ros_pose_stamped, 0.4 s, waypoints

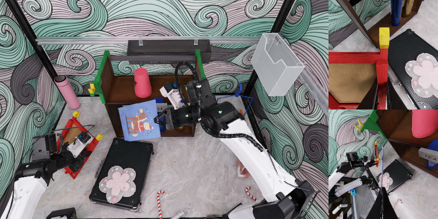R 271 -30 363, 24 82 -51, 60 -54 -59, 2. L 251 265 180, 63 -37 -68, -65 -73 -20, 17. Camera -127 -54 880, 65 0 -76, -1 -100 -1
right_pose: {position: {x: 0.2711, y: -0.0303, z: 0.3631}, orientation: {x: -0.839, y: -0.228, z: -0.259, w: 0.420}}
right_gripper: {position: 0.0017}
left_pose: {position: {x: 0.2512, y: 0.2648, z: 0.1798}, orientation: {x: 0.843, y: -0.363, z: 0.394, w: 0.049}}
left_gripper: {position: 0.0170}

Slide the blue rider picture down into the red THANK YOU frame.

right_pose: {position: {x: 0.2711, y: -0.0304, z: 0.3631}, orientation: {x: -0.839, y: -0.228, z: -0.260, w: 0.420}}
right_gripper: {position: 0.0000}
left_pose: {position: {x: 0.2622, y: 0.1951, z: 0.1723}, orientation: {x: 0.658, y: -0.603, z: 0.451, w: -0.009}}
left_gripper: {position: 0.0000}
